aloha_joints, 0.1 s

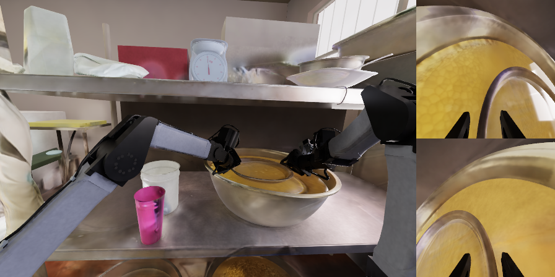R joints -20 99 59 12 -30 22, 484 -392 157, 88 22 -42, -7 -82 -57, 36. L joints -48 138 118 -8 -22 -50, 500 -142 152, 83 -34 -44, -5 -83 55, 36. Camera -140 -6 391, 98 -5 -19, -5 -100 3
[-0.832, 2.406, 2.056, -0.143, -0.389, -0.881, 0.39, -0.353, 1.735, 1.037, 0.202, -0.526, 0.387, 0.39]

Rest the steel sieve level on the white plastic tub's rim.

[-0.831, 2.443, 2.070, -0.091, -0.381, -0.875, 0.39, -0.337, 1.761, 1.005, 0.253, -0.505, 0.405, 0.39]
